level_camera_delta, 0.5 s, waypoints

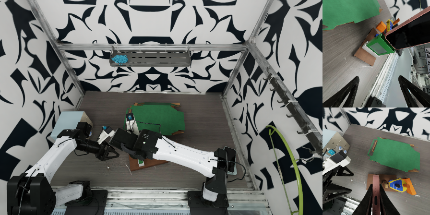R -114 624 328, -21 71 67, 96 1 29, 12. L -232 753 301, 79 61 0, 50 -64 -58, 90. Camera 914, 1 78 62, 100 -1 0

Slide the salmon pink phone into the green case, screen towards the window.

R503508500501501501488 L500500500500500500501
